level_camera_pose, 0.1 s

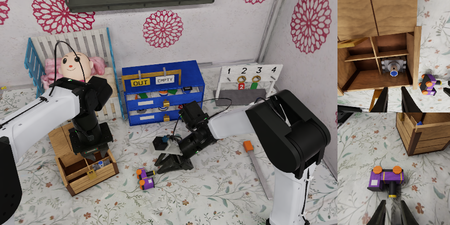R -28 707 396, -77 57 -27, -33 0 94, 23. L -203 643 398, 0 100 -2, 91 1 42, 21. Camera 745, 0 76 66, 100 0 0
R493677349423557473467500594023 L449661349500600498591501542021

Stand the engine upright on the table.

R491679349427564475468500595023 L449661349500600498591500542021
